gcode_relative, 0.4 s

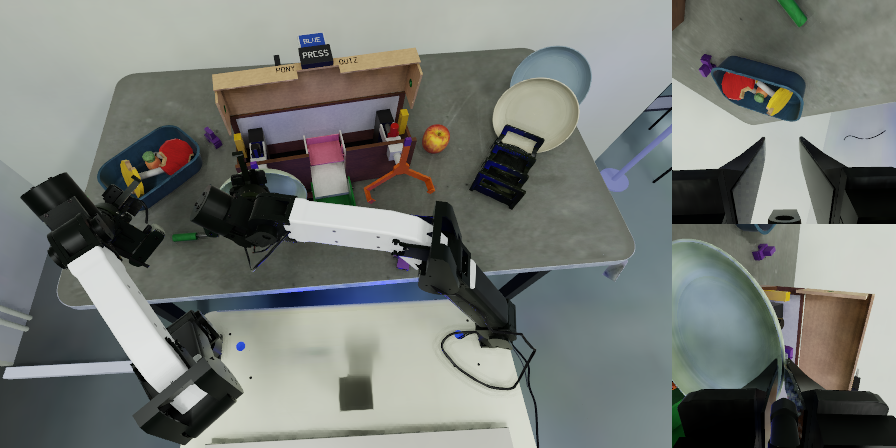R 285 177 225, 89 12 -43, 43 8 90, 5. L 221 428 223, 66 27 -71, -66 66 -36, 30. Camera -150 31 819, 47 -1 -88, -5 -100 -1

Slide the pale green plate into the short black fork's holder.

T1 G91 G1 X0.2 Y-0.6 Z-9.9 A0.0 B0.1 C0.0 S0.0
T2 G91 G1 X0.0 Y0.0 Z0.0 A0.0 B0.0 C0.0 S29.6
